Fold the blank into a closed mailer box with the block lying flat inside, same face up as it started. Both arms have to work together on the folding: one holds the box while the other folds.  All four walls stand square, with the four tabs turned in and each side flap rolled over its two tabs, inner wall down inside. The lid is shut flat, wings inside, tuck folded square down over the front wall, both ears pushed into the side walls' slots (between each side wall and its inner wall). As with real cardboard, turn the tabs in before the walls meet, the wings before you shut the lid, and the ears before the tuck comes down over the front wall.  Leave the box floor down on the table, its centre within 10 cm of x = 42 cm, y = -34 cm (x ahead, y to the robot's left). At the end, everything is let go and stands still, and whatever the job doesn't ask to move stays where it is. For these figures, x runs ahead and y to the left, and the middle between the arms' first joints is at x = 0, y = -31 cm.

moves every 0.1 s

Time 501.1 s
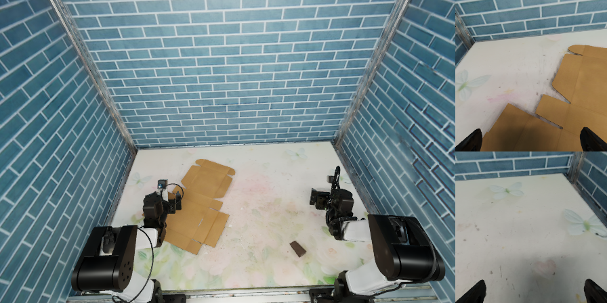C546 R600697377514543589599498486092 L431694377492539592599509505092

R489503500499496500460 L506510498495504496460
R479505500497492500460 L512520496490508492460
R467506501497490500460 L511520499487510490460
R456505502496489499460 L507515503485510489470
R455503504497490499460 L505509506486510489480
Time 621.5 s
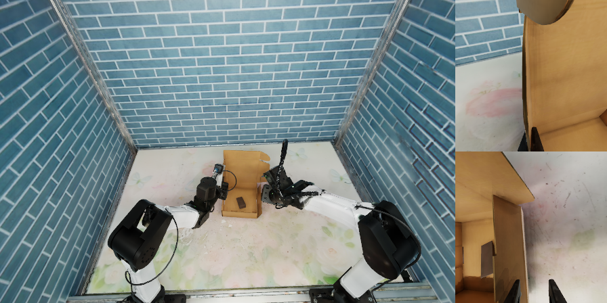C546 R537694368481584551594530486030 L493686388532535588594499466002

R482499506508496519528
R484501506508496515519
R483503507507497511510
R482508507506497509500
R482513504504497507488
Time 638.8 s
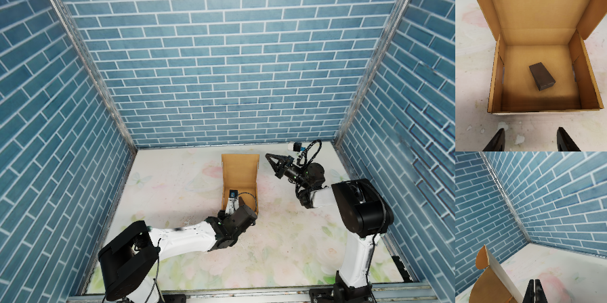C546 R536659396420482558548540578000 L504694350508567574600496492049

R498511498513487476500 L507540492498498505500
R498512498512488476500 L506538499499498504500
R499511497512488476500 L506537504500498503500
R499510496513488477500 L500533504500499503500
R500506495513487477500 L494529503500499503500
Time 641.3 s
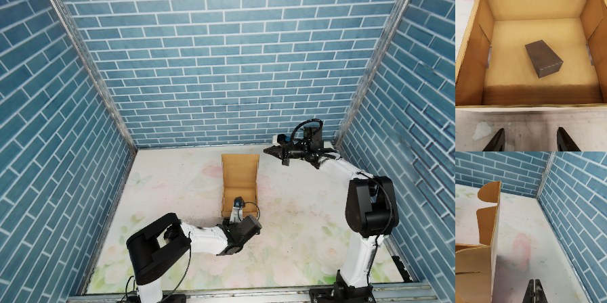C546 R535658400407525527519470593000 L506709351504568573600500494049

R501495495
R501494497
R501494498
R501494499
R500494499
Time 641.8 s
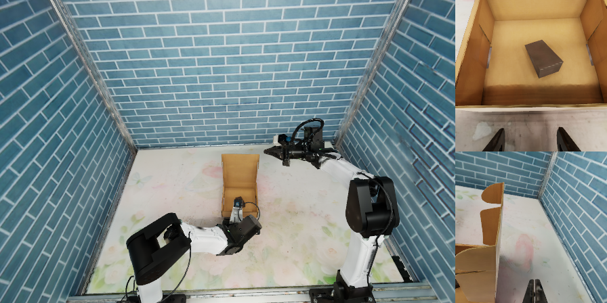C546 R535657399407525526518471594000 L506709351504568573600500494049

R500496499
R500497500
hold
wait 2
R494503503497500501500 L502500502
R487506505493501502500 L503500504
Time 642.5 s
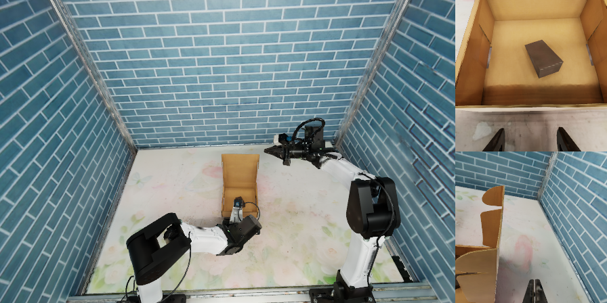C546 R535656399407524526519470594000 L506709351504568573600501494049

R477514503490501503500 L504501508
R469524502487502503500 L505501511500499499500
R469532493485503503500 L506501510
R475541486482505502500 L506500508
R487542476482506500500 L506499505
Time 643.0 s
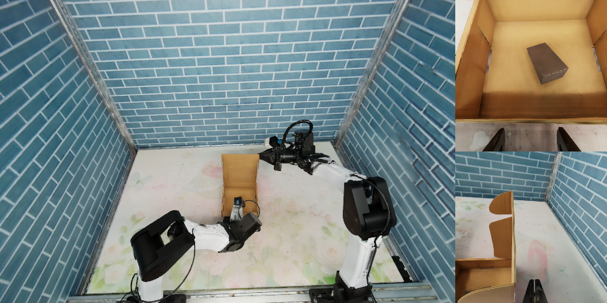C546 R526660395406524523519482597000 L506710353502568573600502496049

R494529470486507500500 L506498503
R497510476493505500500 L506498503
R495506474493505500500 L503498491
R495513472490505500500 L499498480
R495519475489505500500 L497498480
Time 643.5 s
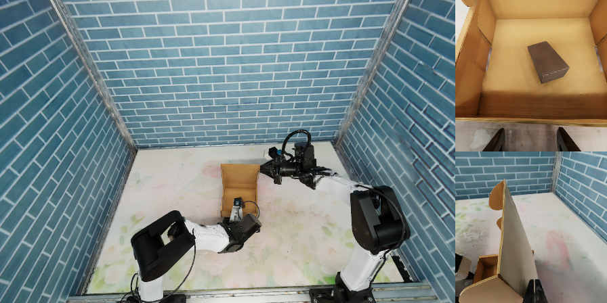C546 R525666383407527524524496597000 L505711353502568573600502496049

R495524478492504499500 L495495469
R496526481495503498500 L496488464502499497500
R497529478497503497500 L493487457501499497500
R496534477498502496500 L495483456499498498500
R496538477499502496500 L495481458497497499500
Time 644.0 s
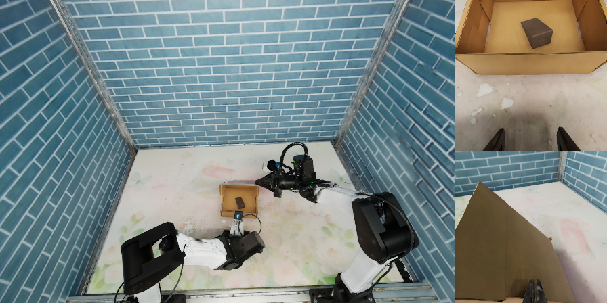C546 R524676372408531523525503597000 L506709337506569572600500492049

R497532484499502497500 L495484468497496500500
R497536487500502497500 L505480479495496500470
R497537491501503497500 L513476487493496500470
R497548490500501493500 L517477492492497500484
R497557491497500489500 L514486491490499502500
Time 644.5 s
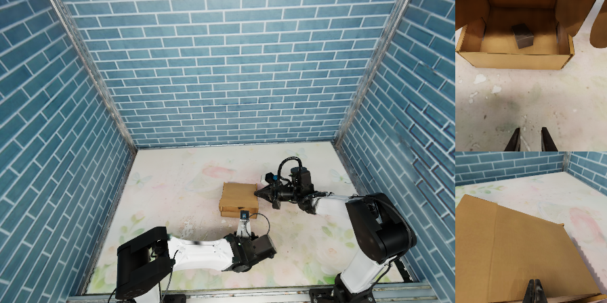C546 R524687366409534522525502597000 L513699332507571570600496495020

R498550494497500489500 L502500490490500505500
R497542496496501488500 L500505490488500506500
R495536498495501486500 L503502492487500505500
R493529501495501488500 L510496494487500503500
R492522505496502491500 L511494496487500502500
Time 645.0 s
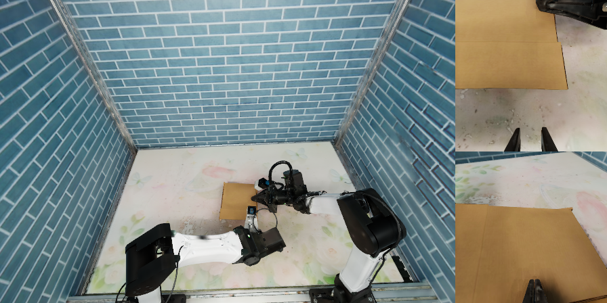C546 R521694366413544521524500597000 L519696332506579562600497494020

R497520506496502494500 L509495497489500503500
R501521505496502495500 L507497498492500504500
R503518515496501497500 L501501497494500504500
R505513525497501498500 L497504495495500504500
R505508536497501500500 L494505495496500503500
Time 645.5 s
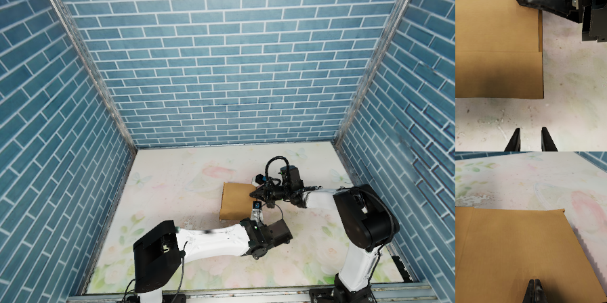C546 R521694373414545522525499597000 L522694333505582557600498494020

R507505539497500501500 L495504496497500502500
R507506538496499502500 L497503496497500502500
R504511522495498501500 L496503496497500502500
R504518521495494502500 L497502497
R504524523495489502500 L498501498
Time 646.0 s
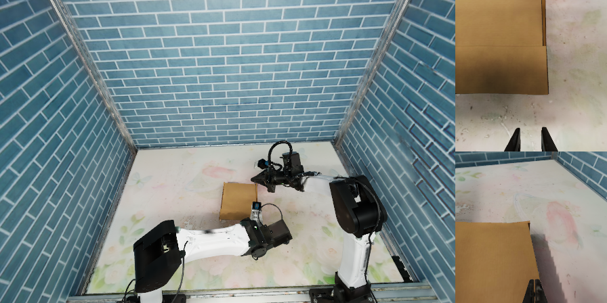C546 R523690387412542524525498597000 L521695332504583556600500494020

R504525522495489502500
R506527523494492501500
R504528521493494500500
R501527519494496500500
R501536507493497500500
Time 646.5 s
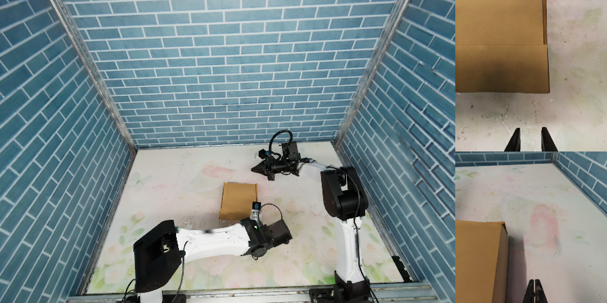C546 R524692402410539518517496598000 L521695331503584555600500494020

R501545495492498499500
R500549491493499499500
R500549492494499500500
R500545492495499500500
R499541491495499500500
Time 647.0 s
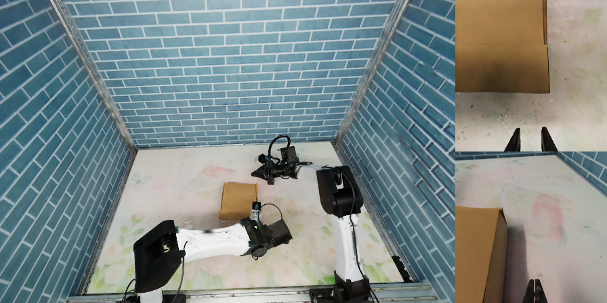C546 R525700402410540516517499599000 L521695331503584555600500494020

R499537488496499500500
R499534487496499500500
R499531488495499500500
R499528488495499500500
R499527486495499500500
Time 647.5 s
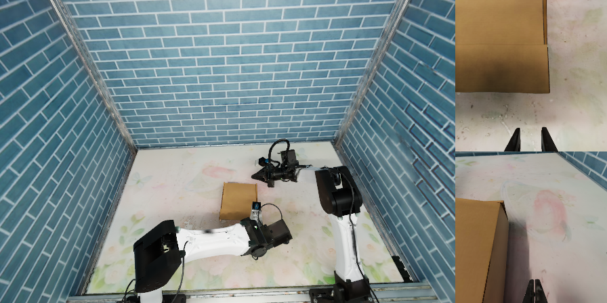C546 R525703400410540516517498599000 L521695331503584555600500494020

R499527485494499500500
R499525485495499500500
R498521487496499500500
R498519488496499500500
R499517491496500500500
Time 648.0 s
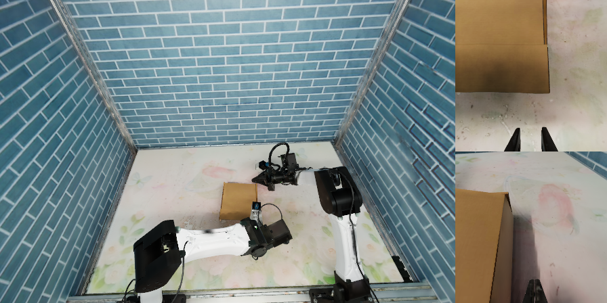C546 R525706398410540516517499599000 L521695331503584555600500494020

R499515492496500500500
R499515492496500500500
R499515492496500500500
R500513494496500500500
R499510496
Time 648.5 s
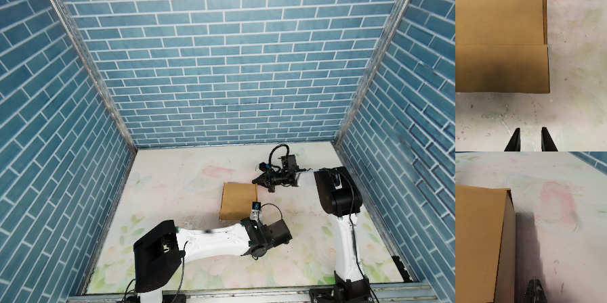C546 R526708397410540515517500599000 L521695331503584555600500494020

R499509497
R499509497
R499508497
R499505498
R499501499
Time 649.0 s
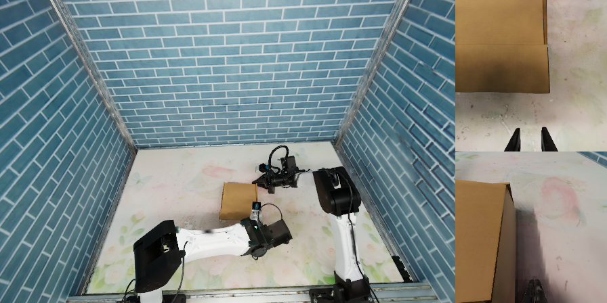C546 R526710396410541515517502598000 L521695331503584555600500494020

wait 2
L500503500497500500500
R499498499 L500505501493500500500
R500498498500501500500 L500506505490501500500
R501498496 L500507507488502501500
R501498495500503500500 L499507507487503502500
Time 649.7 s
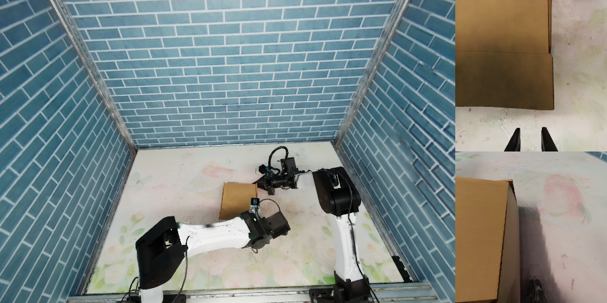C546 R526712395410541514517505598000 L521696335503587549600498497020

R501493498502503500500 L499507506487504502500
R501489500504503500500 L499505506490505502500
R501488501504502499500 L499503507493505501500
R501489501503502499500 L500501504496504501500
R500488501503502498500 L501500502497504501500
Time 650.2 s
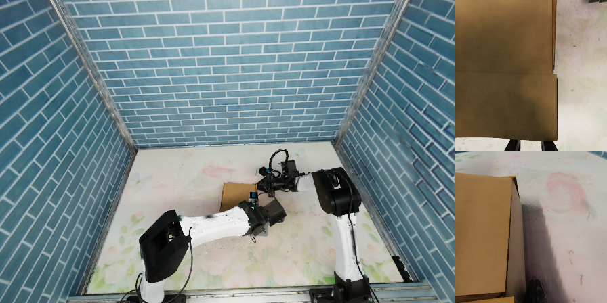C546 R526713393409540515518505598000 L520697339503591541600499496020

R500488501503502498500 L501499504499503501500
R499488499503502498500 L501498506
R498488497503501498500 L501498509
R497488496502501499500 L502497511
R496488494 L502496513
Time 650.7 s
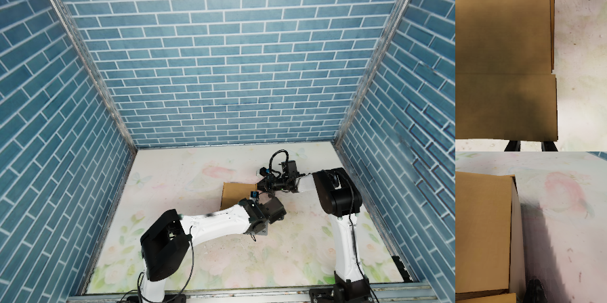C546 R526713393410540517520504598000 L520697339502592539600501493020

R496489493 L502496513
R495489492 L502496513503500498500
R495489493 L502497510503500498500
R494489493 L502497510503500498500
R494489493 L502497510503500498500
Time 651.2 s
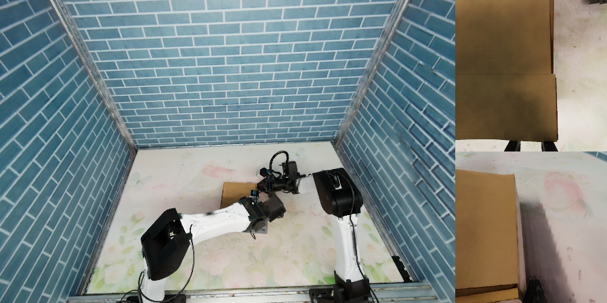C546 R526713393410540518521503598000 L520696340502592539600501492020

R494489493 L502497510503500498500
R494489493 L502497509503499498500
R494489493 L502497509503499498500
R494491494 L503497508503499498500
R495492494 L503497506503499498500
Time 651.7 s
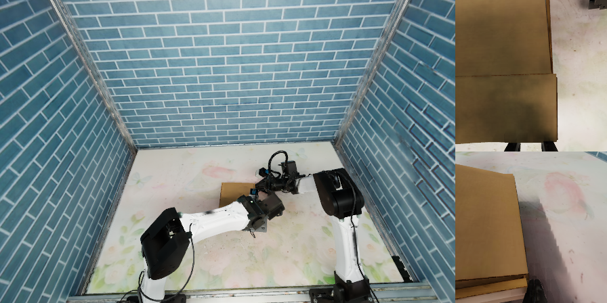C546 R525712392411542518521503598000 L520696342503592540600500493020

R497493496 L503498504
R500494500 L502499499
R503495504 L501501495
R504496505 L500501494
R504496506503501500500 L500502494
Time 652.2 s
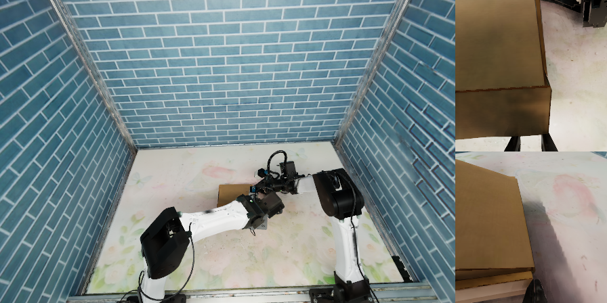C546 R524711389410541515518505598000 L520695344504590542600499494020

R504497506503502500500 L499501495
R503498505 L499501496
R502498504 L499502496
R502500504 L499502496
R502501504 L499501496
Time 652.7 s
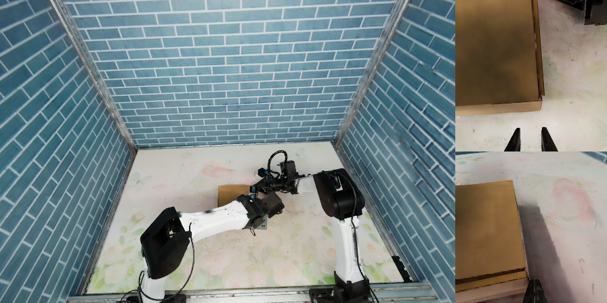C546 R524710390410540515518503598000 L520695344503591542600499494020

R502502503 L499501497
R502502503 L499501497
R502503502 L500501497
R502503502 L500501498
R502503502
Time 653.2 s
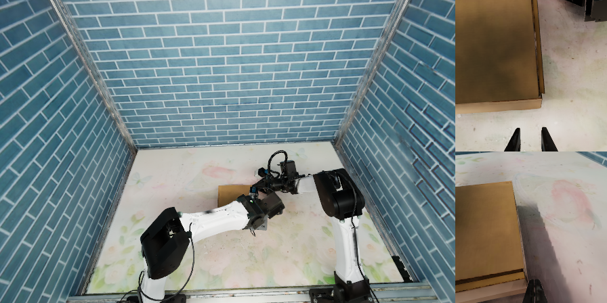C546 R524709390410540516518502598000 L520695344503591542600500494020

R502503501
R501503501
R501502501
R500502500
hold
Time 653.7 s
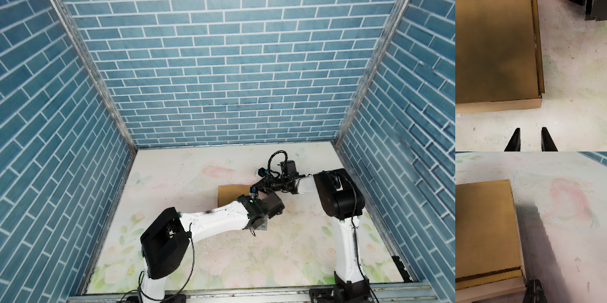C546 R524710391410540517519502598000 L520695343503591542600499494020

hold
R497503497499496500500 L500505500499498500500
R493505494499492500500 L500509500498496500500
R490502500499492500500 L498516500497494500500
R486499507499493501500 L496520500496493500500
R487504504498495501500 L496522502496494499500
